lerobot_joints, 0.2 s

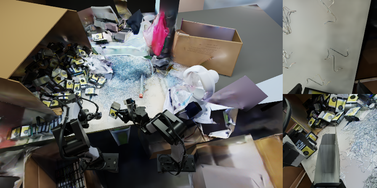R joints 43 112 37 62 -26 34, 287 140 102, 34 92 -19, 69 -38 -62, 22. L joints 26 91 57 -57 0 104, 233 343 57, -2 0 -100, -98 -22 2, 66. Camera -92 -6 978, 51 0 -86, 2 -100 1
{"right_j1.pos": 42.8, "right_j2.pos": 111.9, "right_j3.pos": 37.1, "right_j4.pos": 62.3, "right_j5.pos": -26.0, "right_j6.pos": 33.5, "right_grip.pos": 24, "left_j1.pos": 25.6, "left_j2.pos": 91.3, "left_j3.pos": 56.8, "left_j4.pos": -56.7, "left_j5.pos": 0.2, "left_j6.pos": 103.7, "left_grip.pos": 72}

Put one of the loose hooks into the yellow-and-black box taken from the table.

{"right_j1.pos": 41.5, "right_j2.pos": 113.6, "right_j3.pos": 38.2, "right_j4.pos": 62.4, "right_j5.pos": -29.4, "right_j6.pos": 32.7, "right_grip.pos": 21, "left_j1.pos": 26.0, "left_j2.pos": 91.5, "left_j3.pos": 55.7, "left_j4.pos": -55.6, "left_j5.pos": 0.6, "left_j6.pos": 104.0, "left_grip.pos": 28}
